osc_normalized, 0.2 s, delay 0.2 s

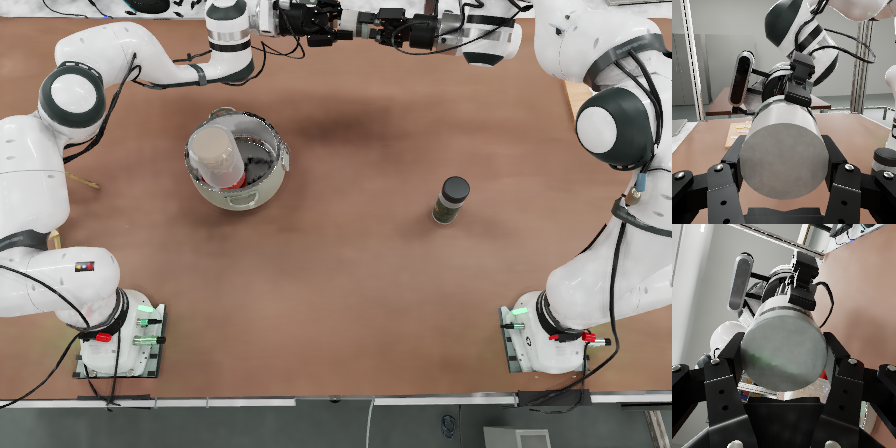R 626 -69 343, 19 98 -5, 30 -11 -95, 62. L 632 -42 338, -18 -98 6, -98 19 0, 59. Camera -223 -5 1148, 39 0 -92, 0 -100 0

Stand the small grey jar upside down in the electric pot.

[0.003, -0.003, 0.001, 0.000, 0.004, -0.001, -0.99, -0.006, -0.001, -0.001, -0.002, 0.001, -0.006, 0.55]
